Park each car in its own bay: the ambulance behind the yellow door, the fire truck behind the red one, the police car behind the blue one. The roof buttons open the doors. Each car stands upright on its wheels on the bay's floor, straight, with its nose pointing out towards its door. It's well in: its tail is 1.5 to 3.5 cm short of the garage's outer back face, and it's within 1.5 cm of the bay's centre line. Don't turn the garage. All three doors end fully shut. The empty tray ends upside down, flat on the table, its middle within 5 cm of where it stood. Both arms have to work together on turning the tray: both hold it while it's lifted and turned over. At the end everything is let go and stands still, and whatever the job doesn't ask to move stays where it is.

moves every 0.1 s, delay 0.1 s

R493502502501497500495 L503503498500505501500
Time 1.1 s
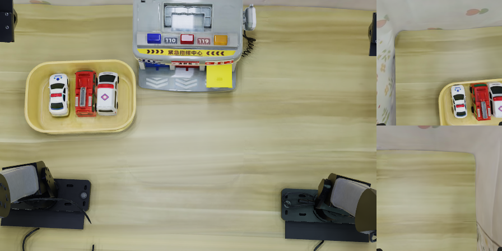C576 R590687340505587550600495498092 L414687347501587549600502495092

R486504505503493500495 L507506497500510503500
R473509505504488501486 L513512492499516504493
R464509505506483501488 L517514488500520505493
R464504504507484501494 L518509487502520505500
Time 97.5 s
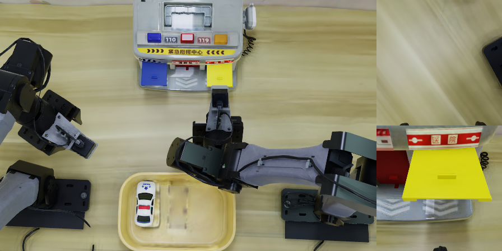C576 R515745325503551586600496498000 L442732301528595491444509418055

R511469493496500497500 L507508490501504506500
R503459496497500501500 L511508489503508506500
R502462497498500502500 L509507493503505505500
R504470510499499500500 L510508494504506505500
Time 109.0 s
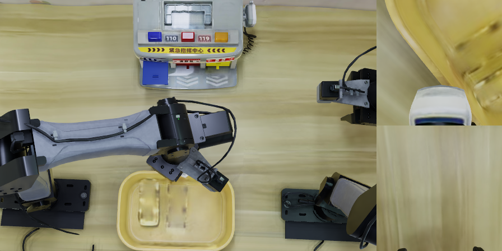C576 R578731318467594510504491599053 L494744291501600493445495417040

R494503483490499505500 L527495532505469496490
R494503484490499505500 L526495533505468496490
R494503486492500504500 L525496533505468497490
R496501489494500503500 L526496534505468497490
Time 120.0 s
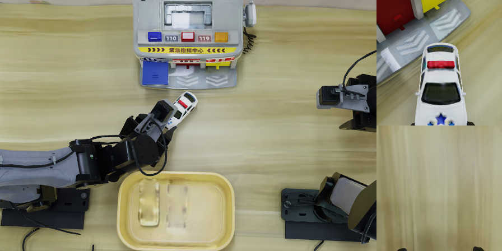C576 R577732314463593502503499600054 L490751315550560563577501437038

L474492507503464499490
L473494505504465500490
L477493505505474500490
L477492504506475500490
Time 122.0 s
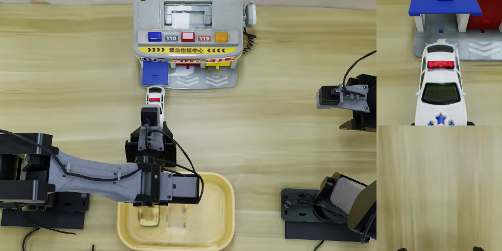C576 R577732314463593502503499600054 L483749315502555584600499498038

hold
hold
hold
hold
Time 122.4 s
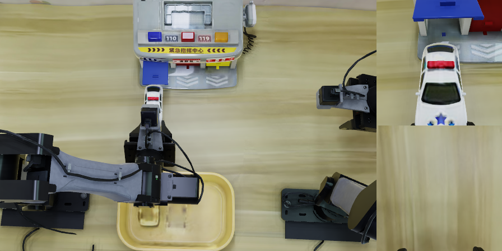C576 R577732314463593502503499600054 L482748315500553585600502499038

L504501503500501499490
L507501506501501498490
L508503514503501498490
L509505520504501499490
L506507525504500500490
L503509524504500502490
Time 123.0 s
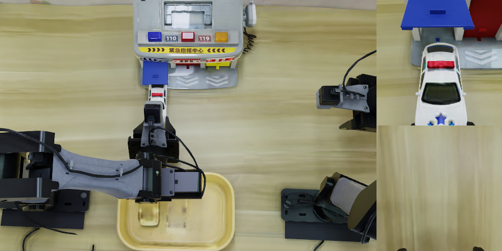C576 R577732314463593502503499600054 L484748318502552586600499499038

L501508516503501502490
L499507512502502502490
L497506510
L496505510
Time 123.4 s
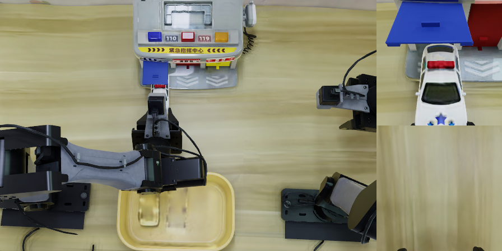C576 R577732314463593502503499600054 L485750323501550587600500499038

L497504510
L498503508
L497503508
L497503507
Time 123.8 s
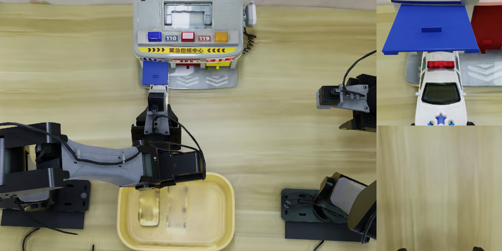C576 R577732314463593502503499600054 L485751325501549587600502498038

L498502507
L498502507501500499490
L498502508
L498503508
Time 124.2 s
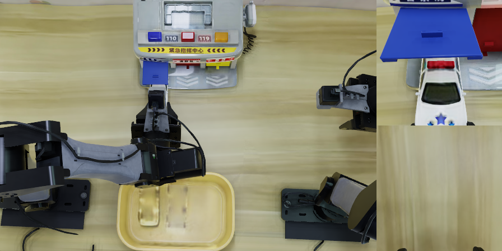C576 R577732314463593502503499600054 L485751326500549587600502498038

L497503508
L497503507
L496504507
L496504506
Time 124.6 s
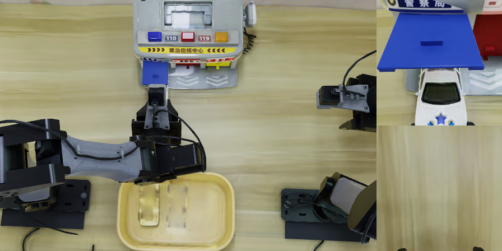C576 R577732314463593502503499600054 L485751328500548587600502499038

L496504505
L497503504
L498503504
L498503503
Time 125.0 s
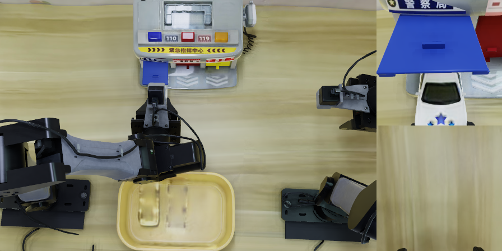C576 R577732314463593502503499600054 L485751329500548588600502499038

L497503503
L498502502
hold
L502499500
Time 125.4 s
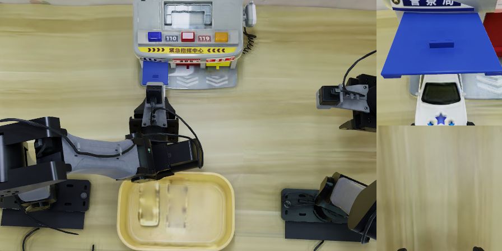C576 R577732314463593502503499600054 L483752330499548588600503499038

L502499500
hold
hold
hold
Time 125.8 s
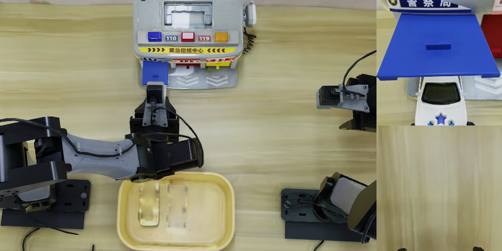C576 R577732314463593502503499600054 L484752330500548588600502498038

hold
hold
hold
hold
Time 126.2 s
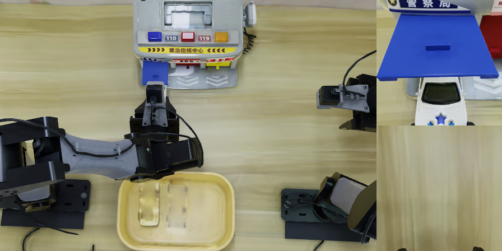C576 R577732314463593502503499600054 L484752330501548588600502498038

L500500501
L501500502
L501500504
L502500506
L503499508
L504500509501501500490
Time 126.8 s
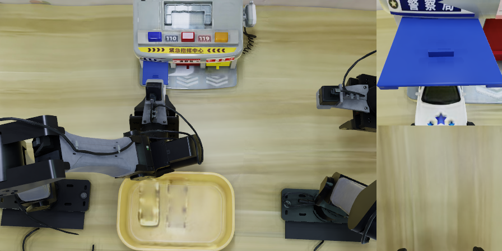C576 R577732314463593502503499600054 L484751331500549587600502499038

L505500511
L505501513502502500490
L505502514
L505504515502502500490
